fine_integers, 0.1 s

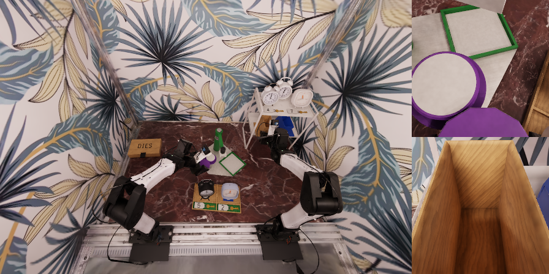R 491 -318 189, 92 -6 -39, -7 -100 -1, 53. L 309 53 130, 23 -70 -68, -92 -38 9, 66. Camera -94 68 887, 62 -3 -79, -1 -100 3
49123,-31827,18857,25901,-911,17224,5290,30941,5266,12967,20913,-13433,8446,6557

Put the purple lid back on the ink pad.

50388,-31903,19251,25607,-896,17648,3840,33052,5007,12691,21270,-13674,9359,5180
